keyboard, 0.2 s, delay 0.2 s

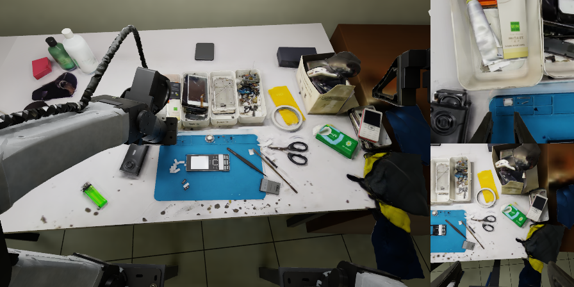R 292 254 221, -1 88 47, 100 1 0, 93. L -139 511 297, 1 92 40, 100 0 -2, 25. Camera 552, 0 88 47, 100 0 0

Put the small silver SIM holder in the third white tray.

L> x1
